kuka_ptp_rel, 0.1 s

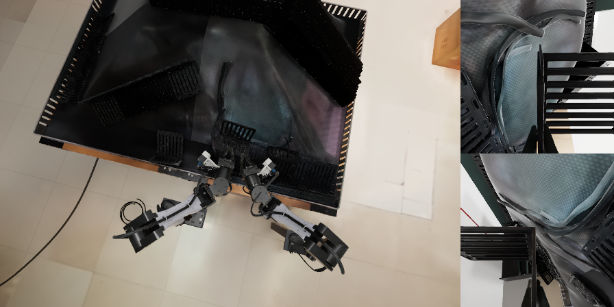R joints 62 104 52 48 30 100, 307 96 221, 84 54 -5, -12 11 -99, 4. L joints -44 68 25 34 -43 -90, 321 156 226, 99 -2 -10, 10 -10 99, 4. Camera 116 105 1134, 20 5 -98, 24 -97 0

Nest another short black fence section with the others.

R: GRIP(0.0)
L: PTP_REL {A1 -0.03, A2 -0.02, A3 0.04, A4 -0.08, A5 -0.05, A6 -0.02}
L: GRIP(0.0)
